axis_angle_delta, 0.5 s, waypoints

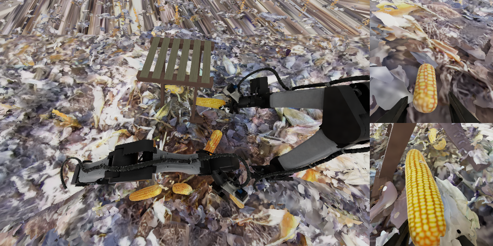R 348 -213 58, 27 78 -57, 92 -38 -8, 51. L -86 -203 14, -69 -52 -50, -62 79 4, 55. Camera -34 -1 621, 44 -1 -90, -1 -100 1

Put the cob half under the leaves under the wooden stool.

right position: 1.7 7.6 -1.7; rotation: -0.28 -0.19 -0.94 4.5; gripper: 1.0
left position: -0.8 -1.3 -0.8; rotation: -0.89 -0.01 0.46 2.0; gripper: 0.7
